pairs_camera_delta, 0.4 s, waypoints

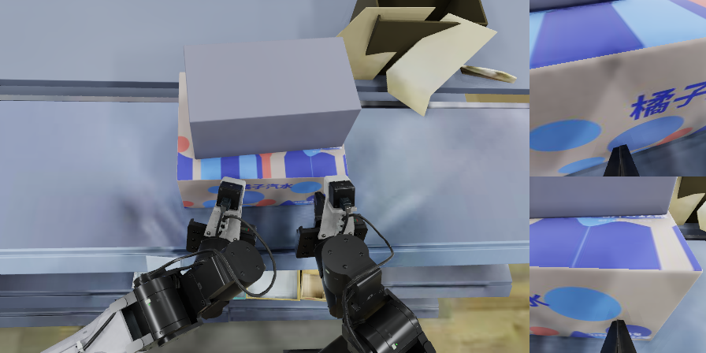R 88 38 704, -13 -71 69, 99 -6 13, 0. L -54 48 712, 16 -65 74, 97 23 -1, 0. Camera 708, 7 -41 -91

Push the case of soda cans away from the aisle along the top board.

R: position x=-4 y=-23 z=+15 rotation rx=-0.1 ry=+0.5 rz=-2.1 | L: position x=-9 y=-30 z=+1 rotation rx=+3.2 ry=-2.0 rz=-5.7 grip=+1
